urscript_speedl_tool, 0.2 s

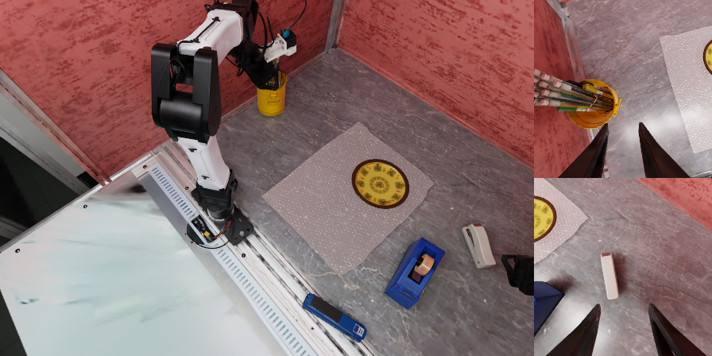R 532 629 144, 14 78 61, 99 -8 -13, 62. L 2 567 620, 44 87 22, 45 0 -90, 40. Camera 738, -1 87 49, 100 2 0

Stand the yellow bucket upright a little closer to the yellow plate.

speedl(in_tool([0.011, -0.022, 0.019, 0.23, -0.23, -0.18]), a=5) # right
rq_move(88) # right
speedl(in_tool([0.000, 0.000, 0.000, 0.00, 0.00, 0.00]), a=5) # left
rq_move(147) # left
